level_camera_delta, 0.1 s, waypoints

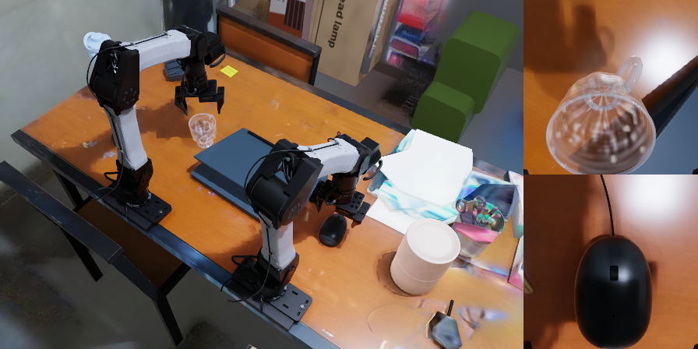R 192 940 631, 0 100 0, 86 0 -50, 95. L -178 880 968, 3 100 1, 100 -3 4, 95. Camera 1014, 0 77 63, 100 0 0

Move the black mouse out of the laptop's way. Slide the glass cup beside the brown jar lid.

R498505497498498501500 L497504496498495504500
